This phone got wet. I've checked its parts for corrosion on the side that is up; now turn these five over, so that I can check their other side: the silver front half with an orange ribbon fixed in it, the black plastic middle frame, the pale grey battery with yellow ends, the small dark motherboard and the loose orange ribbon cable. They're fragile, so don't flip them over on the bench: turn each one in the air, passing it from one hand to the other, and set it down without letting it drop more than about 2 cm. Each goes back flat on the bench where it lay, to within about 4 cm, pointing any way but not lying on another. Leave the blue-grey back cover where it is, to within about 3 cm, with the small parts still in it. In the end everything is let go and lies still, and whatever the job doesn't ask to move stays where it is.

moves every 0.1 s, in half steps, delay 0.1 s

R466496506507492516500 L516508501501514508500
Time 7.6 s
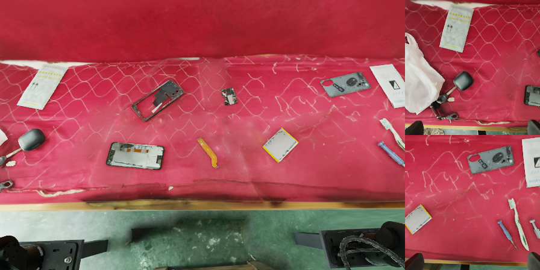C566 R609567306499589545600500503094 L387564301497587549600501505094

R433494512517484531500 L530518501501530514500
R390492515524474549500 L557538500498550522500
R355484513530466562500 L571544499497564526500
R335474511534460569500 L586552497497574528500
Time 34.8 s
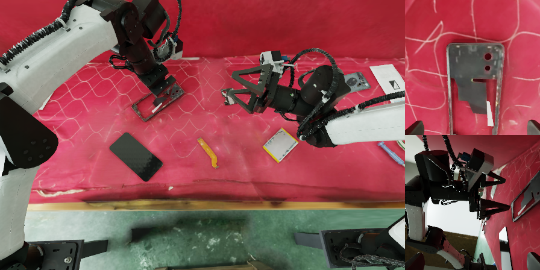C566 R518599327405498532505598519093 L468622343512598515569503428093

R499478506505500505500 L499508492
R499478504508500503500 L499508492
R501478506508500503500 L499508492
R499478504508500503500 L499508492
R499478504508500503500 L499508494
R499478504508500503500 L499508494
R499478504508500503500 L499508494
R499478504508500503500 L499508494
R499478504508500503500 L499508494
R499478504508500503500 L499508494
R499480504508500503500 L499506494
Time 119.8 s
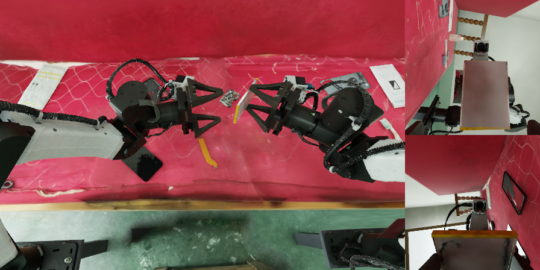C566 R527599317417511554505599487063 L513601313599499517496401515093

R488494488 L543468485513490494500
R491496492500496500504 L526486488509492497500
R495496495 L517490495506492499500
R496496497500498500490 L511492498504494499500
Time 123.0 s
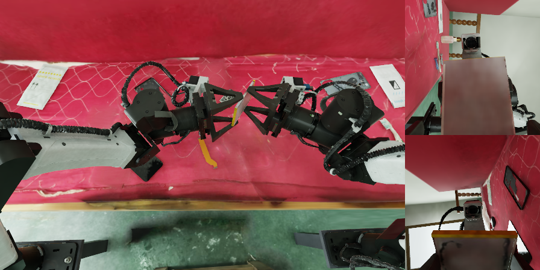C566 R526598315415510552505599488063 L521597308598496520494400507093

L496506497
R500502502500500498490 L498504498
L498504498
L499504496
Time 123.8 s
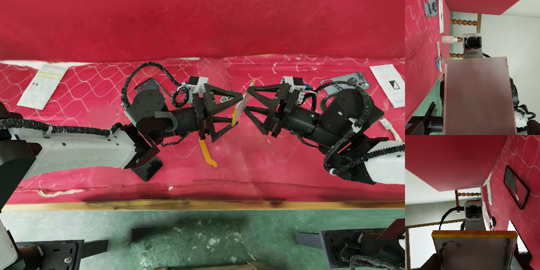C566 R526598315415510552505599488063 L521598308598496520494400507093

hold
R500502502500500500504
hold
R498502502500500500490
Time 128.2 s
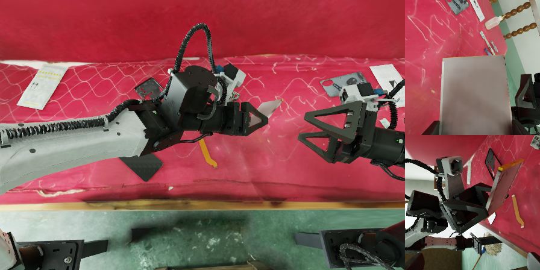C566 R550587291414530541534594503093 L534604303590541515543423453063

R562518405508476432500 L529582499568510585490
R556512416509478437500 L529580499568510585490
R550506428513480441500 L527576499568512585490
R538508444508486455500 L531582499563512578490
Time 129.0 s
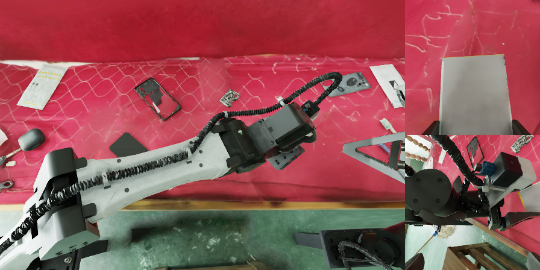C566 R559578278424553537564572528093 L554622297561571535555493417063

R502520498495500495500 L512578526507494507490
R502518498497500495500 L502560523507494505490
R503518496497500495500 L498556520508494503490
R504518499497500495500 L496554522508494503490
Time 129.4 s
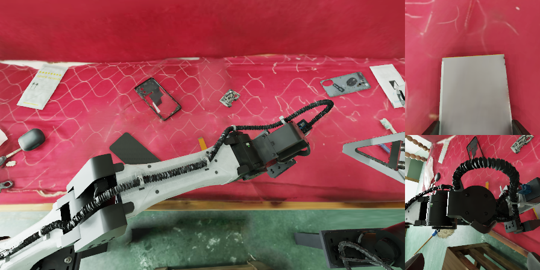C566 R559578278424553537564572528093 L555636296556576534554497416063

R505518497497500495500 L493562519505494505490
R503518496497500495500 L489558518505492507490
R503518496497500495500 L483558515502492511490
R503518496497500495500 L483534513501494508490
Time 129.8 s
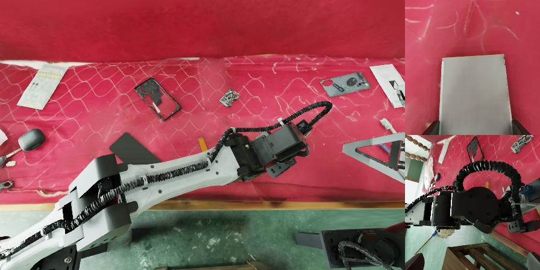C566 R559578278424553537564572528093 L556637297558574535554497416063

R503518496497500495500 L486510512501494508490
R505520497497500495500 L486512512501494508490
R503518496497500495500 L486512512501494508490
R503518496497500495500 L486512512501494508490
R505518497497500495500 L486512512501494508490
R505518497497500495500 L486512512501494508490
R503518496497500495500 L486514512501494506490
R503518496497500495500 L486512512501494506490
R503520496497500495500 L486512512501494506490
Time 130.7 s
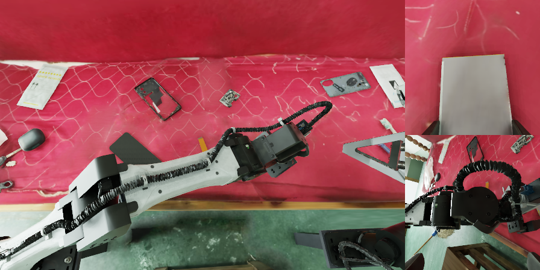C566 R559578278424553537564572528093 L556637297558574535554497416063

R503518496497500495500 L486512512501494506490
R505518497497500495500 L486514512501494506490
R505520497497500495500 L486512512501494506490
R503520496497500495500 L486512512501494506490
R503520496495500495500 L486512512501494506490
R503520496497500495500 L486516508499496506526
R505520497495500495500 L489516504499498506526
R505520497495500495500 L489516504499498506518
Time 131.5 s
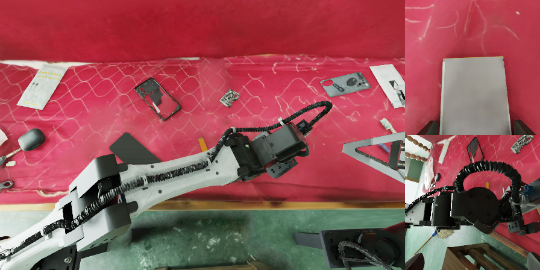C566 R559578278424553538564572528093 L556637297558574535554497416078

R503520496495500495500 L487516504499498506500
R503520496495500495500 L486488501500498502500
R503520496495500495500 L484460501500498500500
R505520497495500495500 L478414498504498491500
R503520496495500495500 L476368498507498481500
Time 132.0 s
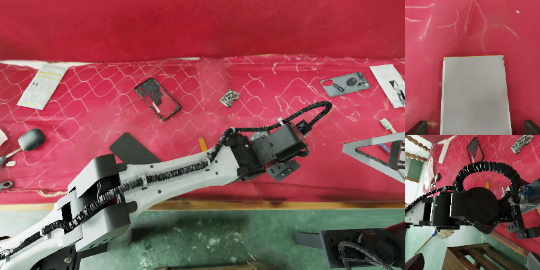C566 R559578278424553538564572528093 L555637296557575535554498416087

R503520496495500495500 L453324488513498474500
R505520497495500495500 L444294484516498466500
R505520497495500495500 L435314478516496468500
R503520496495500495500 L437346479515496472500
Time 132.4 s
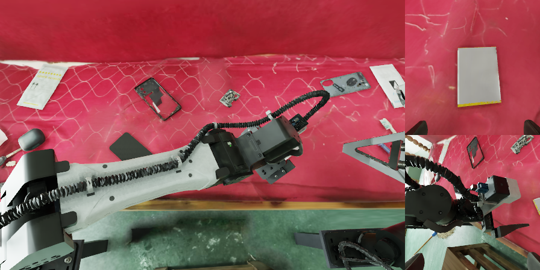C566 R559578278424553538564572528093 L545619292560572536554497416087

R503520496495500495500 L450402485512496480500
R503520496495500495500 L462446487506498489500
R503520496495500495500 L487474494503500492500
R505520497495500495500 L505484497501500494500
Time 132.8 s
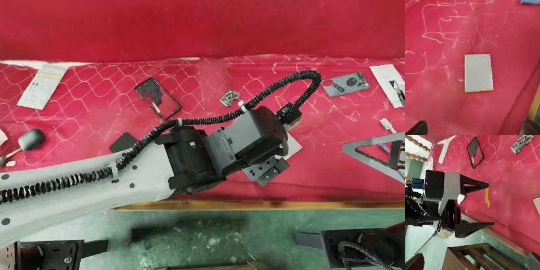C566 R559578278424553538564572528093 L537606289564567538554496416087

R505520497495500495500 L509478497501500492500
R503520496495500495500 L508478499501500492500
R503520496495500495500 L508478499501500492500
R503520496495500495500 L508478499503500492500
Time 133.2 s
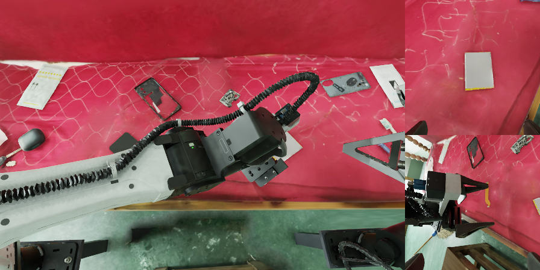C566 R559578278424553538564572528093 L537606289564567538554496416087

R505520497495500495500 L508478499503500492500
R505520497495500495500 L508478499503500492500
R503520496495500495500 L508478499501500492500
R503520496495500495500 L509478497501500492500
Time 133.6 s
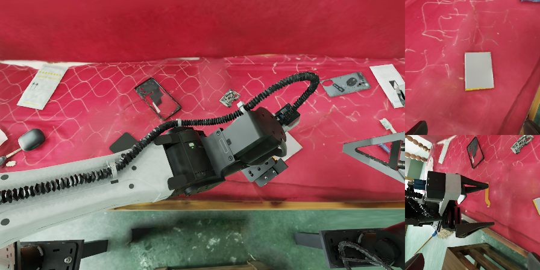C566 R559578278424553538564572528093 L537606289564567538554496416087

R503520496495500495500 L508478499501500492500
R505520497495500495500 L508478499503500492500
R505520497495500495500 L508478501503500492500
R503520496495500495500 L508478499503500492500
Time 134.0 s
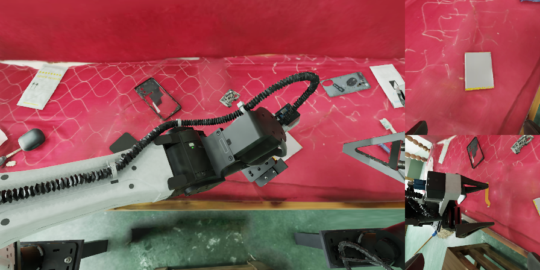C566 R559578278424553538564572528093 L537606289564567538554496416087

R503520496495500495500 L508478499501500492500
R503520496497500495500 L508478499501500492500
R503520496497500495500 L508478501501500492500
R505520497495500495500 L508478499503500492500
R505520497495500495500 L508478499503500492500
R503520496495500495500 L508478499503500492500
R503520494495500495500 L506478501501500492500
R503520496495500495500 L508478501501500492500
R503520496495500495500 L506480501501500492500
R505520497495500495500 L506480499501500494500
R505520497495500495500 L506480499503500494500
done
